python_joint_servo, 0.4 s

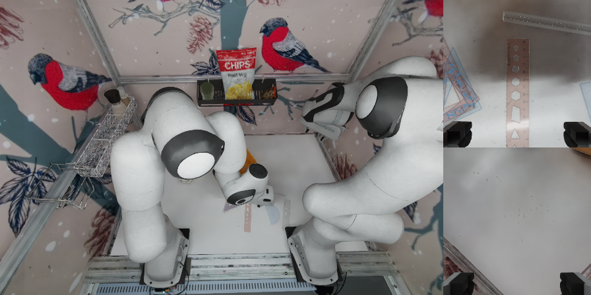R joints -26 0 12 -142 0 141 -103, 459 -415 210, 0 1 -100, 72 70 1, 73. L joints -67 16 0 -155 1 170 -14, 157 -59 57, 0 1 -100, -14 -99 -1, 78. Camera -210 69 894, 65 0 -76, -1 -100 -1
right.servo_j([-0.455, -0.006, 0.218, -2.475, 0.008, 2.470, -1.801])
right.gripper.move(0.073)
left.servo_j([-1.167, 0.274, 0.006, -2.701, 0.018, 2.973, -0.252])
left.gripper.move(0.078)

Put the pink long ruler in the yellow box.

right.gripper.move(0.074)
left.servo_j([-1.139, 0.362, -0.012, -2.675, 0.012, 3.040, -0.232])
left.gripper.move(0.053)
